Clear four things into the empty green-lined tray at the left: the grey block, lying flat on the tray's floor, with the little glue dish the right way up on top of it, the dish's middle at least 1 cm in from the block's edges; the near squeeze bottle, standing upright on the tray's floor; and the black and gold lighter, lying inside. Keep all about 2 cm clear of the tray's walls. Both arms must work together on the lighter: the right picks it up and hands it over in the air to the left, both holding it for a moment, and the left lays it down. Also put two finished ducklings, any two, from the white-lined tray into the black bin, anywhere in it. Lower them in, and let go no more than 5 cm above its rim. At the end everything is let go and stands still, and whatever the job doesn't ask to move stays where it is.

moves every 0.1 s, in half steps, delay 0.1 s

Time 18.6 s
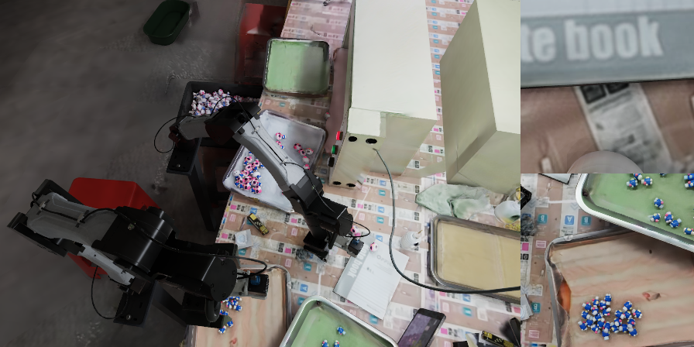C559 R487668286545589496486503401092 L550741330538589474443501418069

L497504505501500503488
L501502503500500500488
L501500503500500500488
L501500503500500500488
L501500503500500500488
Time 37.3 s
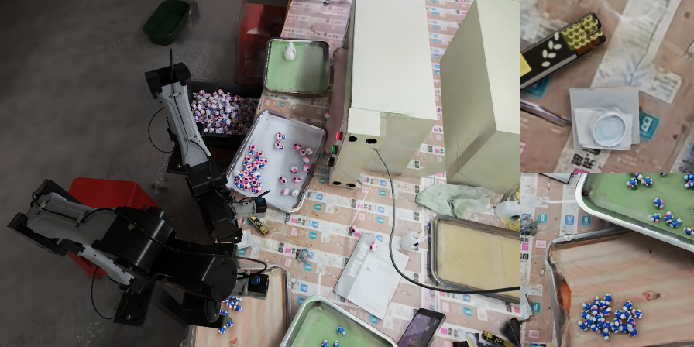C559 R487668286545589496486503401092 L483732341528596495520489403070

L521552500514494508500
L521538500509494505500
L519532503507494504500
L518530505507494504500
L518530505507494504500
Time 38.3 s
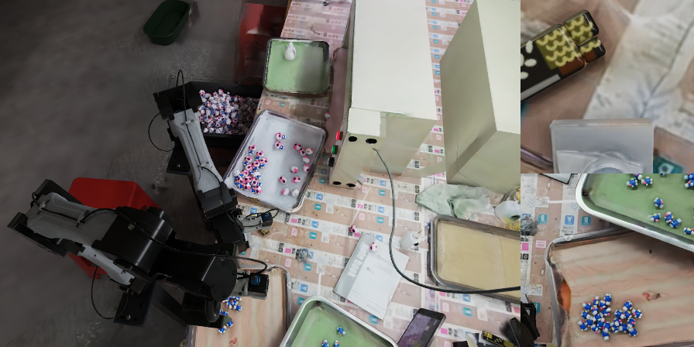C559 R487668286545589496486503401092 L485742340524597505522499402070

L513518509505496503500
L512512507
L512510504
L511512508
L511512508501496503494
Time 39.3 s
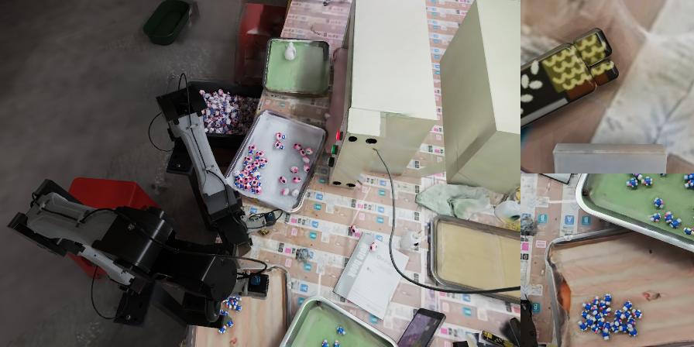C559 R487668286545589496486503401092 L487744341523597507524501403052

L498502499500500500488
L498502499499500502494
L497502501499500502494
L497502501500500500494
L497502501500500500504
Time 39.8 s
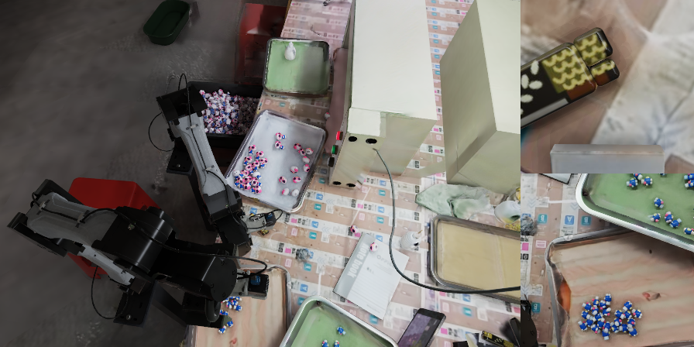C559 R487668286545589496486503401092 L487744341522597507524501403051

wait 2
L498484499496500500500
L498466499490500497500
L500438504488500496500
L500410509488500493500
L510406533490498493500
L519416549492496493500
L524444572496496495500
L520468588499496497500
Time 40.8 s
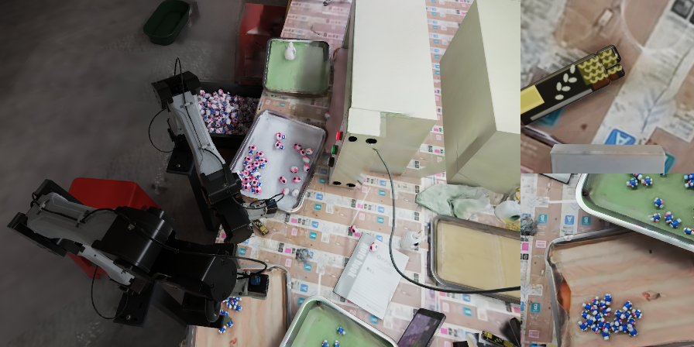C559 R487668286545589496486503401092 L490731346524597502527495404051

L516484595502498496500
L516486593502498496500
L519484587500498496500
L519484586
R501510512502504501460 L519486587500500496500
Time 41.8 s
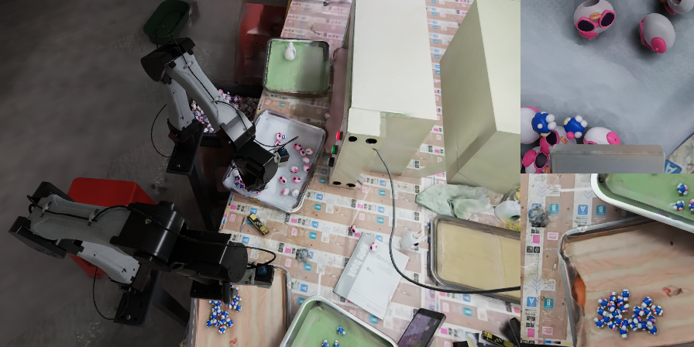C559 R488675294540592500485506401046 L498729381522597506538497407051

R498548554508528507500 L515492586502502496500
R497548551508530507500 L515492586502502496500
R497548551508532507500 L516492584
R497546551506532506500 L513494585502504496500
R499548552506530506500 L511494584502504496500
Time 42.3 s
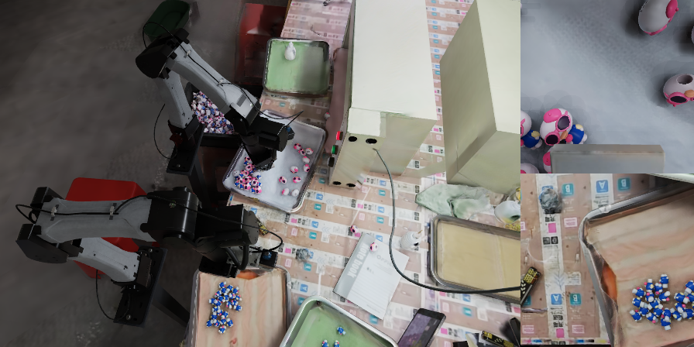C559 R488687309533594501473510404046 L503729401522597508543497410051

R500550550507530508500 L512494582502504496500
R502554551507530508500 L512494582502504496500
R504558552506530510500 L512494582502504496500
R504562552508530511500 L512494582504504497500
R502560551506530510500 L513494580504504497500
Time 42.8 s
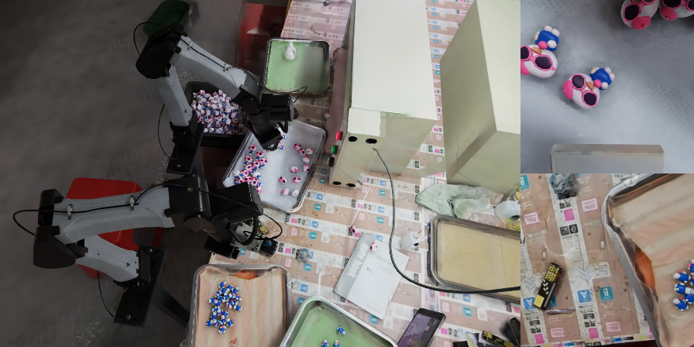C559 R489697322529596502460514409046 L507729419522597509548498412051

R502560551505528512500 L516494579504504497500
R503560554505528512500 L522494578504504497500
R503562554506528510500 L526492578502504496500
R501562553506528510500 L534484580503504495500
R501562553508528511500 L538482582504504493500
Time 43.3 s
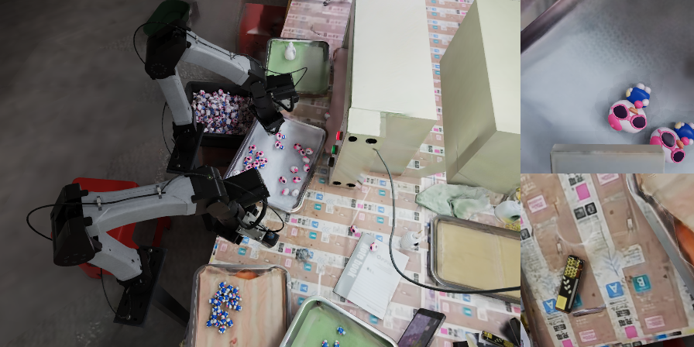C559 R490708334523597504448516416046 L509730437519598510552499414051

R500562555507526513500 L538482580504504493500
R496564557507526513500 L536484581504502493500
R496564562508524514500 L536482581504502493500
R494562561508524514500 L537482584504502493500
R495562559508524514500 L537482584504502493500
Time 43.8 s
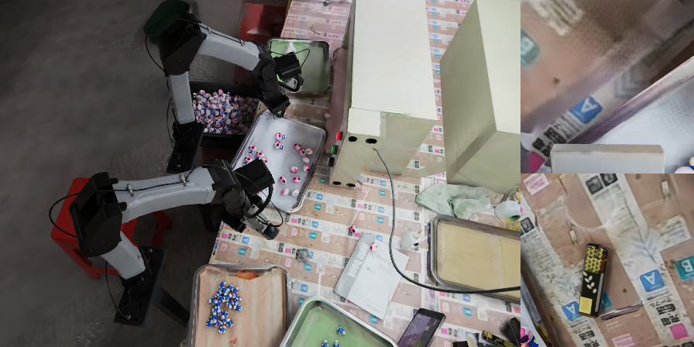C559 R491720346518598506437516424046 L514730454519597512555499416051

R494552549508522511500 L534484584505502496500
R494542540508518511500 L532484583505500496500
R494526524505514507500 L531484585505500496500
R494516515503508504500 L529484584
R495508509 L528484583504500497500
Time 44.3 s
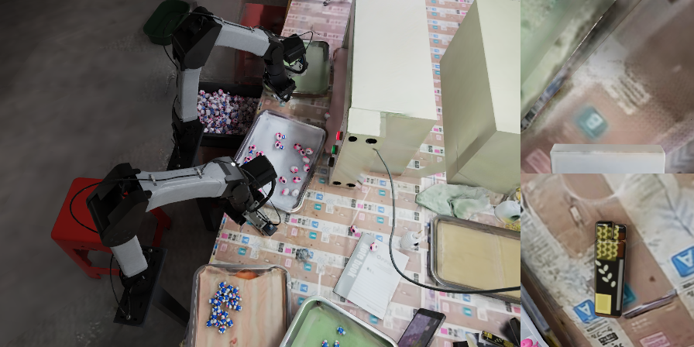C559 R491726353514599508429516431046 L520730472520597514558500419051

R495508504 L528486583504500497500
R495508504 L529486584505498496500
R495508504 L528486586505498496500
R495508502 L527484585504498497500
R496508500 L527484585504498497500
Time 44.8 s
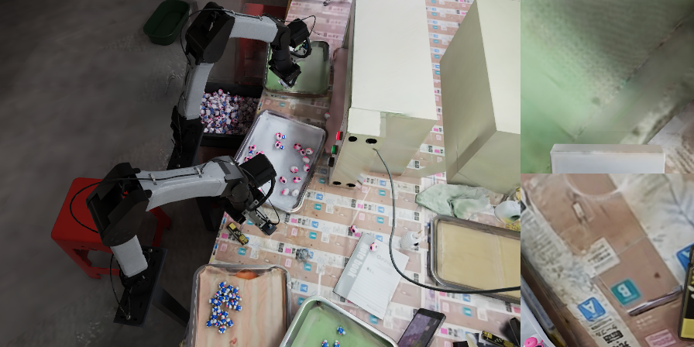C559 R491727353514599509429516432046 L524730490519597515561500421051

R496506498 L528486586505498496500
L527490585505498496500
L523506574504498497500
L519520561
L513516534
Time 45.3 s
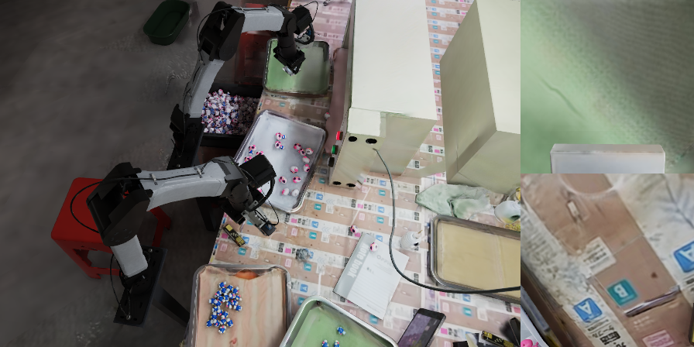C559 R491727353514599508429516432046 L529733506519597517564501423051

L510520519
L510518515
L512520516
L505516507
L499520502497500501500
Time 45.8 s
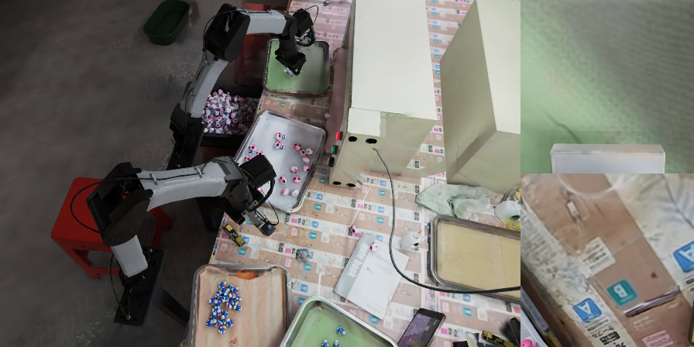C559 R491727353514599508429516432046 L530737509520596517564501423051

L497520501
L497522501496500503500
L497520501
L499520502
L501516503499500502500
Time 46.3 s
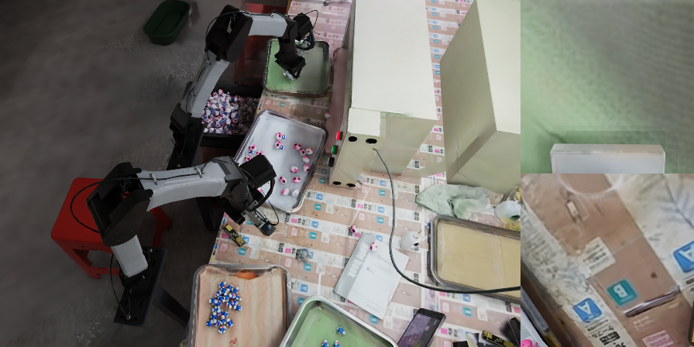C559 R491727353514599508429516432046 L530742508518597515564500423051

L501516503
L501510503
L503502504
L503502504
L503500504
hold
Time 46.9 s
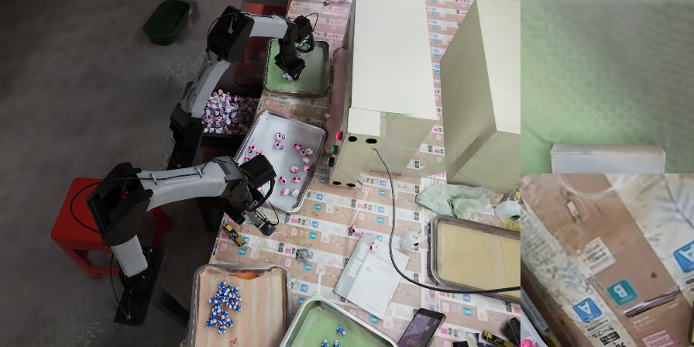C559 R491727353514599508429516432046 L530744508517597515564500423051

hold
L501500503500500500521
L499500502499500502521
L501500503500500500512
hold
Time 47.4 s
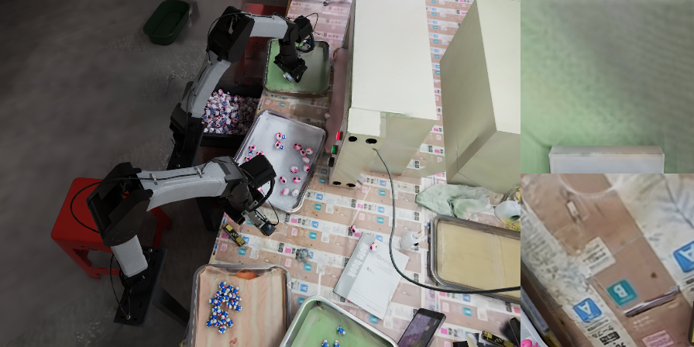C559 R491727353514599508429516432046 L530744509517597515564500423071

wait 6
R488502493 L496482498503500499500
R474504486 L494464494504500497500
R453502477502498496500 L490436493506500494500
R446490473507496490500 L488408489507500492500
R443482471509496487500 L486386479509500491500
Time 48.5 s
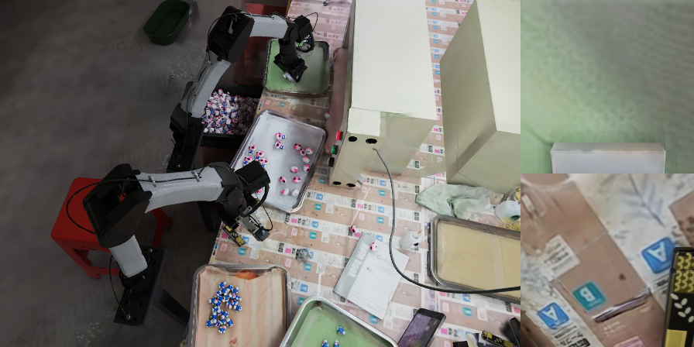C559 R483731349512599507429513431046 L529742508517598514564500423071

R441484470508496489500 L487376470509500491500
R454506480502496496500 L486392449496494486494
R470526488497496505500 L487412432482486479494
R492542498491498513500 L488434414473482474488
R503554504487498520500 L493444400468480471488
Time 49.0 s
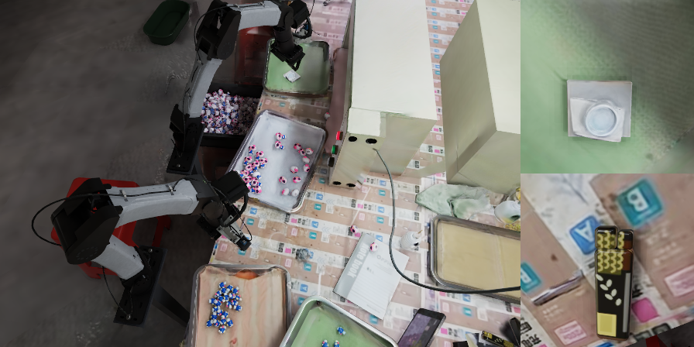C559 R474735345511599507430512430046 L526725501523597512567493426061

R510546507488498518500 L494448394469482469488
R521524516494500511500 L498448394470484468488
R518518512497498505500 L498446394470486468492
R507524504495498509500 L500446391468488467500
R498524499493498508500 L502448387468492467500
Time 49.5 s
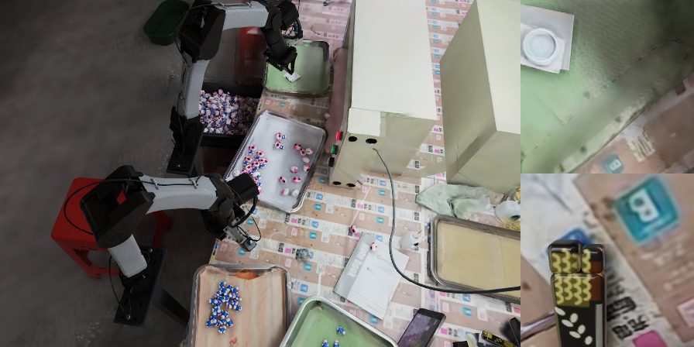C559 R476741346502600502429503429045 L523719486538593498572469438044

R496524495493498508500 L501450385470494468500
R490524493493500508500 L502452383469498469500
R490524493493500508500 L499454381469500469500
R490524493493498508500 L498456383469502469500
R490524493493498508500 L496458382470502472500
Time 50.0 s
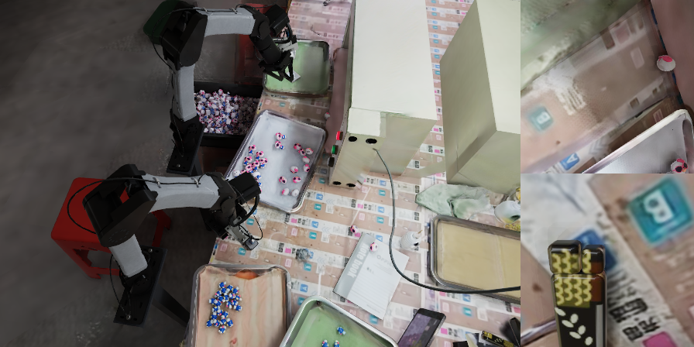C559 R476741347502600502429503429045 L522713468553583485566448447044

R490524493493498508494 L496460382470506472500
R490524493493498508494 L494462381469508474500
R490524490493500508488 L490466381468510476500
R488524489493500510488 L490468381468512476500
R485524485493500510488 L487470381469514477500
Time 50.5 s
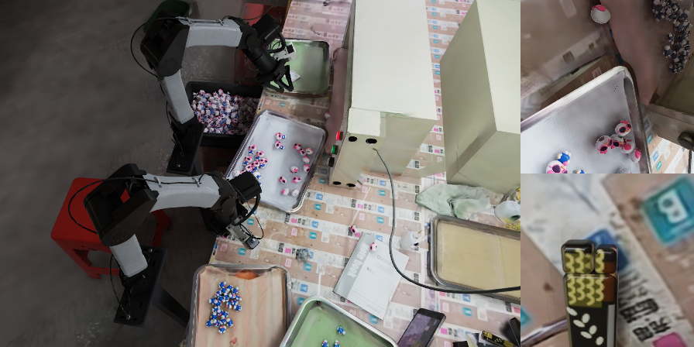C559 R478741348504600503430505429030 L521708450565571471555431454044

R482524483491500509488 L487472381469516478500
R481524481490500510488 L485474380468518480500
R477524479489500512488 L483478380467520482500
R476508478492500507491 L481480380467522485500
R477492479496500500492 L478482381466522486500
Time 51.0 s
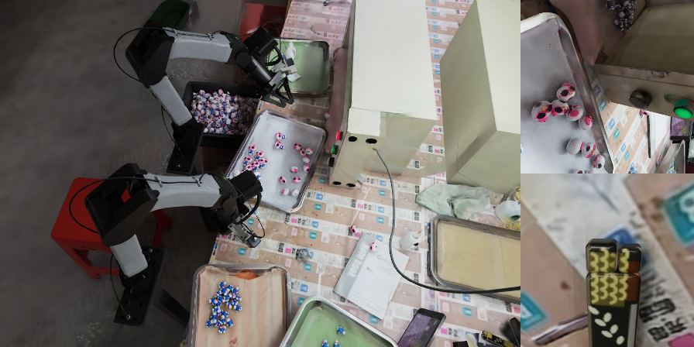C559 R478741349505600504430506429011 L521704433570557457542419459044

R481472481508504493495 L477484383467524489500
R487452486517510486500 L474488384466526491500
R504436497530514478500 L474490384467528494500
R516428504538520475500 L472492384466530495500
R520434504542520477500 L469494385466532500500
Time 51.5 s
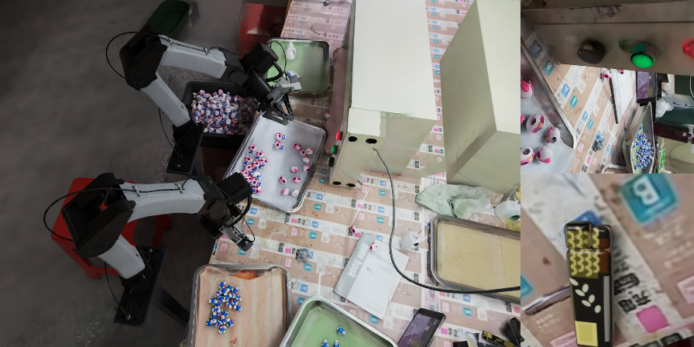C559 R476734347513598514428520433000 L522701411566540437525409467044

R521438507544518478500 L467496389465532502500
R524440511545514476500 L467500389466534504500
R526440512545510476500 L466508391465536510500
R532444513544506474500 L463514391466538516500
R535446515544502474500 L461514395467538519500
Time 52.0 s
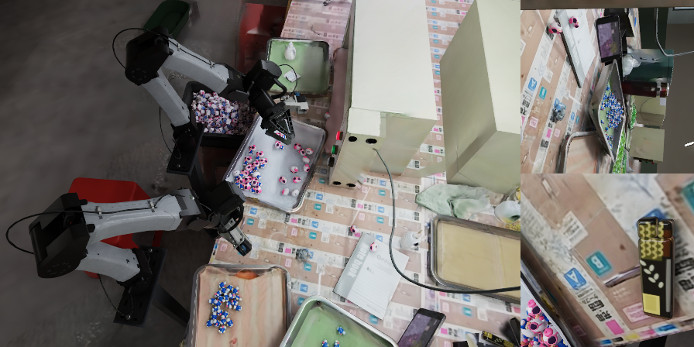C559 R482724349534586538429550450000 L521699392554524419512403479044

R537450516543498475500 L459514396467540519500
R539450517541492475500 L460514398468542521500
R536452517541488475500 L458518414472536526500
R536452517539482474500 L459516430478532529500
R532458517537478474500 L462510457485522524500
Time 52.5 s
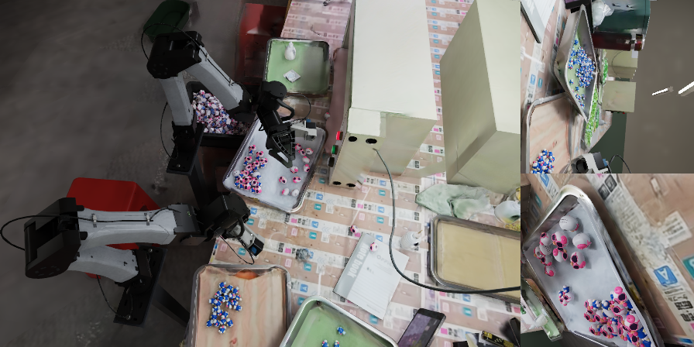C559 R493715352549563560443575467000 L520699374534510406510401493044

R531464519536474476500 L466508475492514519500
R526470519535470478500 L470502484496510512500
R524468518535468478500 L472500485496508507500
R520468518534464480500 L472500485497508505500
R518466517533462481500 L474500486498508504500
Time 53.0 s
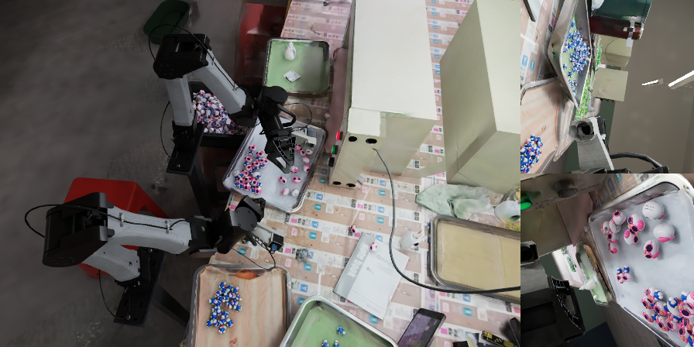C559 R502710356550540577461590479000 L519700373530509405517402496044

R519464515535462482500 L476502489498506504500
R524456515533464481500 L485498494
R518454512527470487500 L490494497
R516458509523472492500 L496492500
R516458504521476491500 L497494501
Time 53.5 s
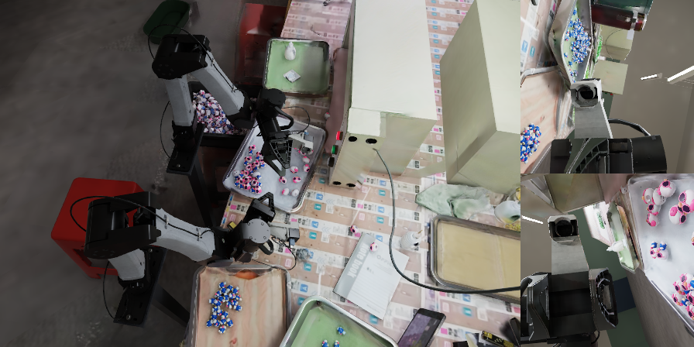C559 R506707359536519591474596491000 L516701371527509404519402496044

R521462500519480490500
R517468498517482493500
R514472496513486498500
R516474495513486498500
R521470495513484493500
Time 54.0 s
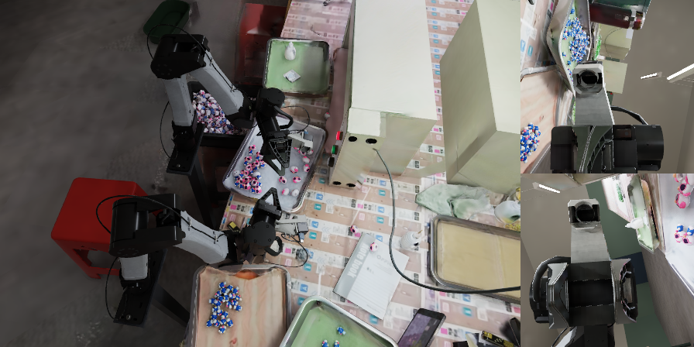C559 R508703361526506596480598500000 L516700371527509404519402496044

R520474493511488497500
R514482492506492501500
R509482491504496500500
R512482491
R513482489
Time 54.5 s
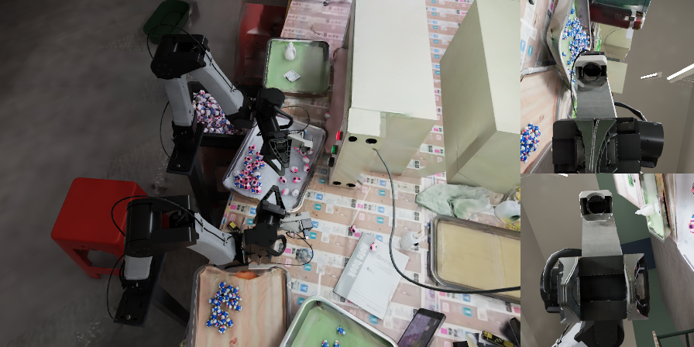C559 R509702362521501598479598503000 L516700371527509404519402496044

R515484490
R512486491
R507492495
R501496498
R501498498
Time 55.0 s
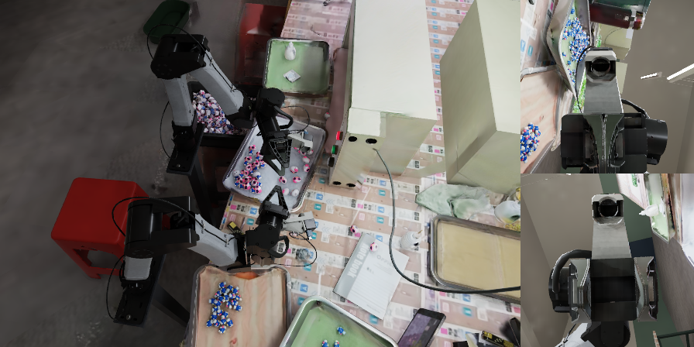C559 R511700361521500598481598504000 L516700371527509404519402496044

hold
R495506497495506502540
R488512496488514505540
R475514491480524503525
R465506488472532496506
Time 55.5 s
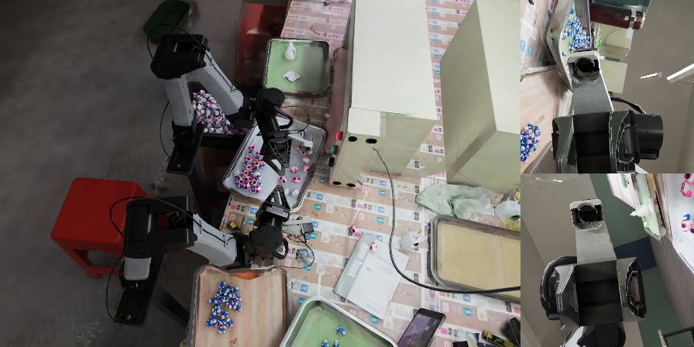C559 R510704360522506597471596501040 L516700371527509404519402496044

R464510487466534495500
R466520486463534496500
R464528487462532500500
R462534486459530505500
R461538483457528508500
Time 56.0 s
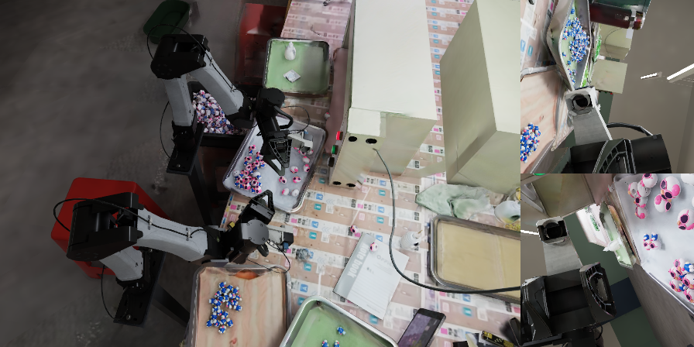C559 R501708356539531587458590487044 L516700371527509404519402496044

R462536482455524507500
R461540479454522509500
R462540477453518511500
R464536478452516513500
R469528477451512510500
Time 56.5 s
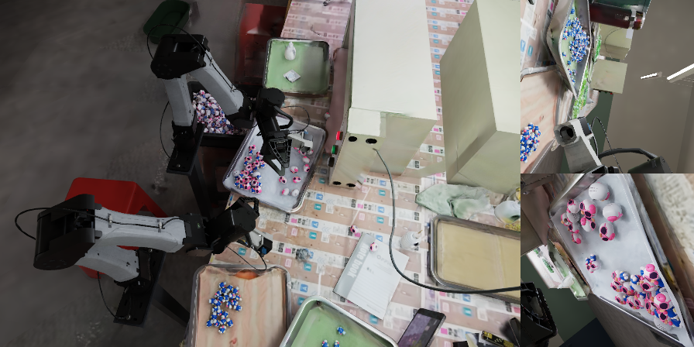C559 R491717353538561570440574469044 L516700371527509404519402496044

R477516479451508506500
R479512480452506504500
R477514479451502506500
R476514478451500506500
R478516477451498506500
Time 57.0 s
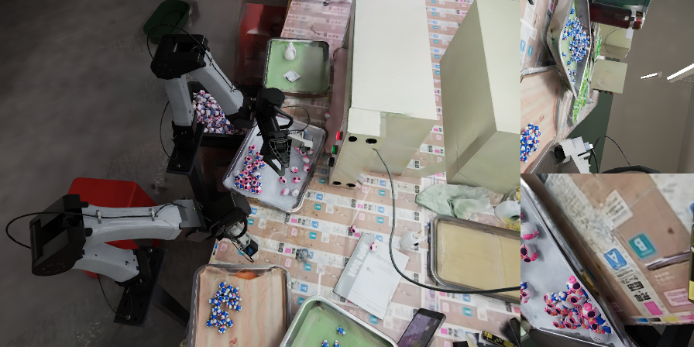C559 R483722350529583548430553452044 L516700371527509404518402496044

R479520480451496506500
R485518481462496502500
R489514483466496500500
R489512483470496502500
R487512486470494502500
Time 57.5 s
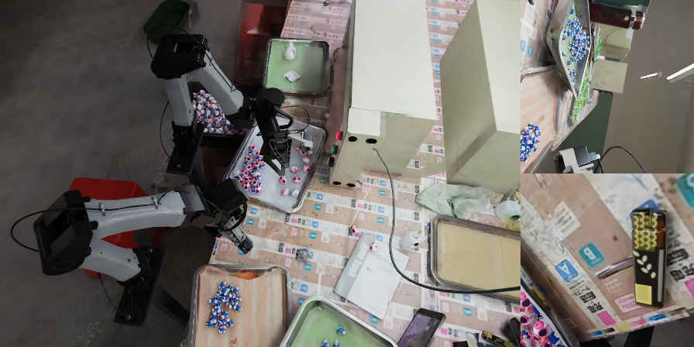C559 R478726348521593529428535440044 L516700371527509404518402496044

R489510487472496501500
R492506489478496499500
R493506487478496499500
R489508487477496501500
R490506490479496500500
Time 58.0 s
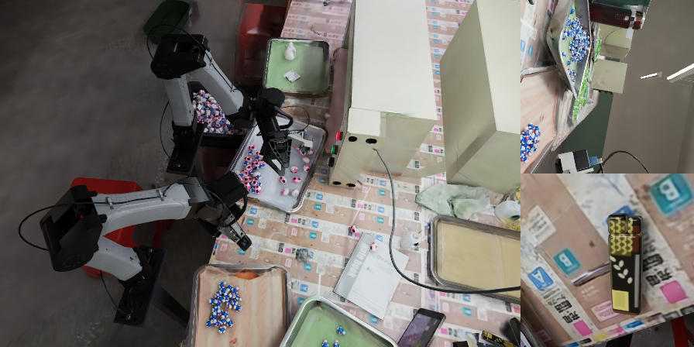C559 R476728347518597519429526434044 L516700371527509404518402496044

R494502490485498499500
R498500492488498496500
R499498493491500495500
R498500495493498496500
R497500494492498498500
